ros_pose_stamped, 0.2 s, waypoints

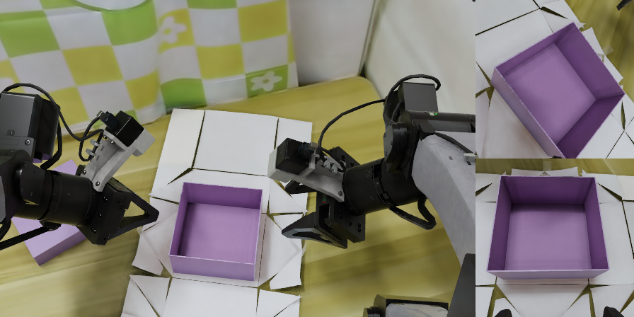R 198 -161 106, 31 67 -68, 92 -38 4, 60. L 237 22 110, 1 -74 -67, -81 -40 43, 0. Camera -125 0 726, 55 -15 -82, -26 -97 0
right_pose: {position: {x: 0.1977, y: -0.1606, z: 0.1060}, orientation: {x: -0.757, y: -0.515, z: -0.346, w: 0.206}}
right_gripper: {position: 0.0602}
left_pose: {position: {x: 0.2367, y: 0.0216, z: 0.1098}, orientation: {x: 0.815, y: -0.411, z: 0.190, w: 0.361}}
left_gripper: {position: 0.0000}

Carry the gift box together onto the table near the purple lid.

right_pose: {position: {x: 0.1810, y: -0.1625, z: 0.0909}, orientation: {x: -0.768, y: -0.515, z: -0.313, w: 0.216}}
right_gripper: {position: 0.0604}
left_pose: {position: {x: 0.2546, y: 0.0340, z: 0.0946}, orientation: {x: 0.834, y: -0.402, z: 0.208, w: 0.317}}
